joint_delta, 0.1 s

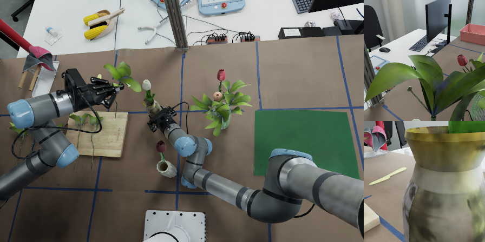R joints 22 -33 40 -2 68 31, 581 106 57, 69 57 -45, 63 -77 0, 70. L joints -48 -113 -115 -138 -105 -24, 538 139 411, 53 -66 -54, -80 -60 -5, 3. Camera 166 -193 1093, 33 15 -93, 3 -99 -15

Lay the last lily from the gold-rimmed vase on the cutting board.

R498490518488500500518 L489547441718453422497
